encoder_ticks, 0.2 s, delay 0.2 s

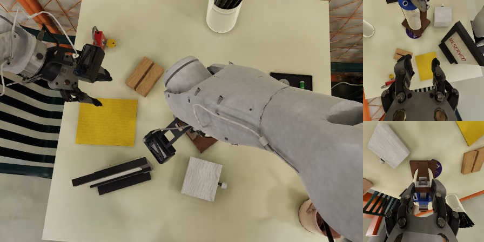R joints 42 -97 -59 -90 -20 -42 12, 389 -33 159, -1 1 -100, 75 66 -1, 39. L joints -37 -71 86 -78 35 -39 56, 437 181 215, -13 -68 -72, -98 19 -1, 47. Camera 215 -20 915, 23 2 -97, 7 -100 0
2530,939,1381,1023,1824,1571,2180,39,1622,1237,3027,1166,2441,1607,2684,47

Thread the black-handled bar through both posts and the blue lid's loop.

2512,911,1363,1082,2014,1583,2288,0,1622,1237,3027,1166,2441,1607,2684,47
